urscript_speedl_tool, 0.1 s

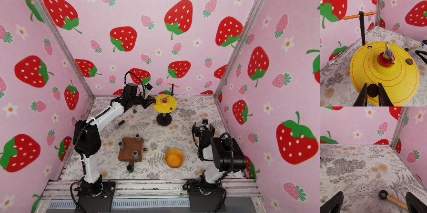R 290 790 490, 21 23 95, 98 -11 -19, 95. L -49 649 598, 76 46 45, 54 -5 -84, 17. Camera 898, -1 77 64, 100 1 0

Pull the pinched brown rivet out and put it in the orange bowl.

speedl(in_tool([0.000, 0.000, 0.000, 0.00, 0.00, 0.00]), a=5) # right
rq_move(0) # right
speedl(in_tool([0.004, 0.101, -0.018, 0.01, -0.13, -0.05]), a=5) # left
rq_move(219) # left
